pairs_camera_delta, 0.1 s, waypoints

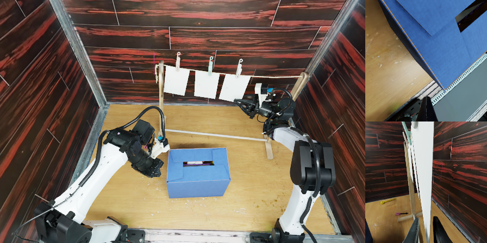R 235 -96 823, -91 -38 15, 39 -69 61, 21. L -92 197 717, 40 61 68, 78 17 -61, 0. Camera 893, 0 -63 -78

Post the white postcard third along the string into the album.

R: position x=+0 y=-1 z=+4 rotation rx=+0.0 ry=+0.0 rz=+0.4 grip=-21 | L: position x=+0 y=+0 z=+0 rotation rx=-0.1 ry=-0.1 rz=+0.3
